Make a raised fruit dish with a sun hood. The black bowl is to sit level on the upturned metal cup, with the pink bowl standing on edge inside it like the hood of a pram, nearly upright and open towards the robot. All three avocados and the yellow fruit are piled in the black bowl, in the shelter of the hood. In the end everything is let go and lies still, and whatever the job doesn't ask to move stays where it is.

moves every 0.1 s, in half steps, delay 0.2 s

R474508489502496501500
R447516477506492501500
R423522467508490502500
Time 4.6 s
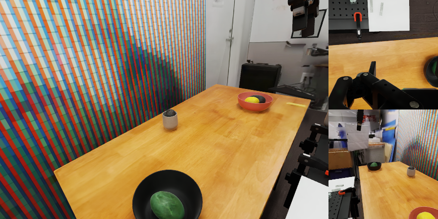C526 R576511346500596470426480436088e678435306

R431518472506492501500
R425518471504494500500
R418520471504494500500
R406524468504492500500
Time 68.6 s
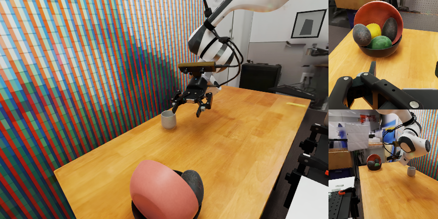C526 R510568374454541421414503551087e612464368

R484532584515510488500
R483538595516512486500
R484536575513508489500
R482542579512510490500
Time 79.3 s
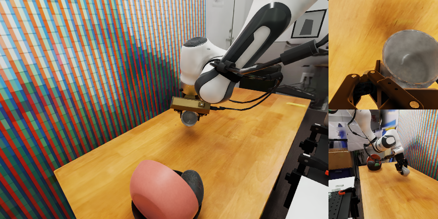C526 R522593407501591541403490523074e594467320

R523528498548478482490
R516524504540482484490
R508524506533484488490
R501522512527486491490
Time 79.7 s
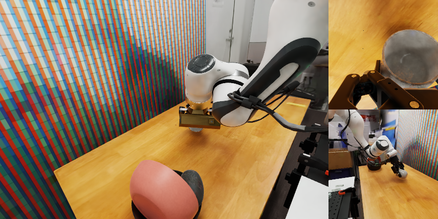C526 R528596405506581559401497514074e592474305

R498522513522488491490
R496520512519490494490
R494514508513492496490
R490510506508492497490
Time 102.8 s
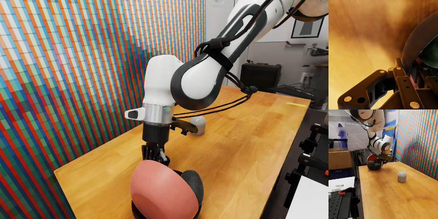C526 R483598330484591462551475418018e596482364

R504496500
R505496498
R505496498
R505496498
R505496498
R505496498
R505496498
R505496498500498500482
R504496500500498500482
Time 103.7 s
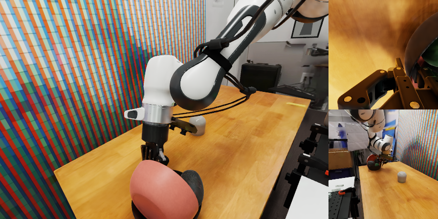C526 R482598330483591462551475418018e596482364

R506498501500498500485
R505498503500500500493
R505500503500500500494
R505500503500500500494
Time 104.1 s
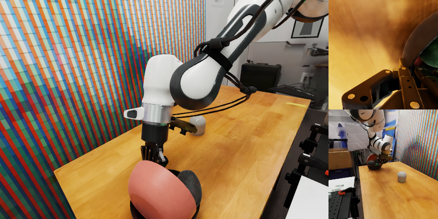C526 R482598330483591462552475418006e596482364

R505500503
R504500502
hold
hold
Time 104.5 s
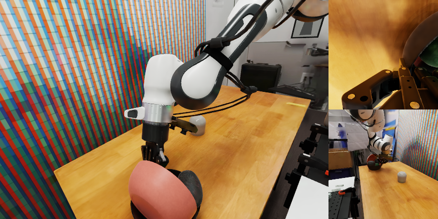C526 R483597330483591462551475418006e597482364

R500480500
R500458500
R514436516498510499494
R528418532498520499494
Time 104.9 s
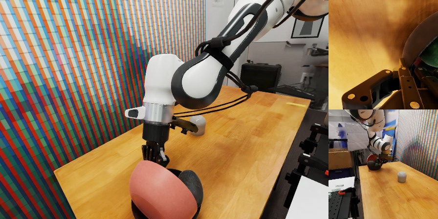C526 R483597331483591463552476418006e598480365

R544420550496532498494
R554430561498538499494
R548450547498532499494
R550458543498534499494
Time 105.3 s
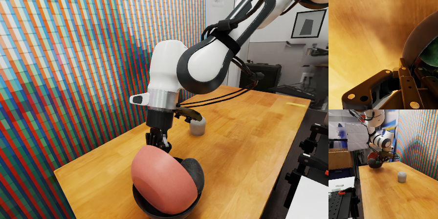C526 R487588338479591465542476413006e603472366

R548458543496538500494
R536462530496532500494
R540460541497534501494
R542456546497538501494
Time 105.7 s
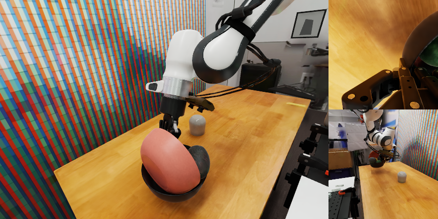C526 R495584347474591468527476407006e611464367

R531460536497532501494
R537460542497534501494
R539458547497538501494
R527464534496532503494
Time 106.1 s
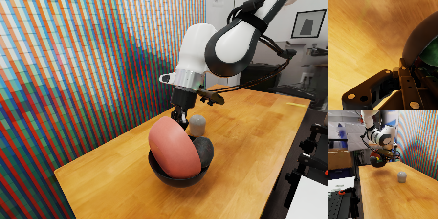C526 R501581355470591473512475404006e617458366

R533462541498534504494
R536462548498538504494
R526466536498532504494
R530464542499534502494
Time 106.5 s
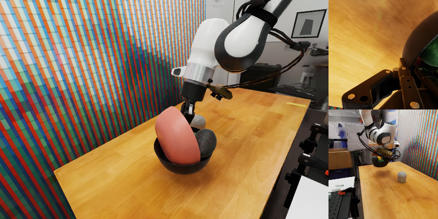C526 R508579363465591478496475403006e622452364

R533462549497538501494
R522466536496530503494
R526466545498534504494
R531466550498538504494
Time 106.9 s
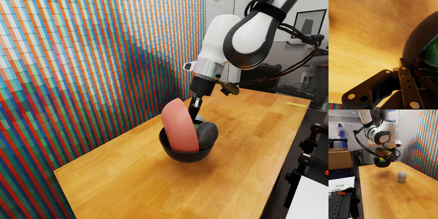C526 R515577371462591484480475405006e627448362

R519470537498532504494
R525468544498534504494
R530468551498538504494
R519470541498530504494
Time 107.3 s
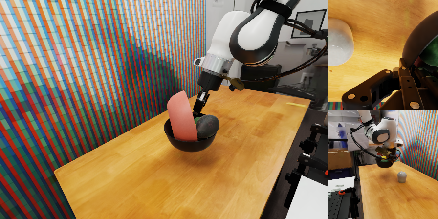C526 R521575379460591490466475409006e631445360

R525472549501532503494
R528472555500538504494
R517474540500530504494
R523476548498534504494
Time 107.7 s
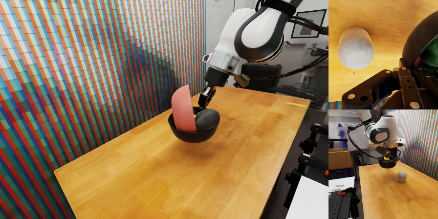C526 R528574387459591496451475416006e634443357

R527476557498538504494
R517476545498530504494
R523478552500534504494
R524478555500536504494
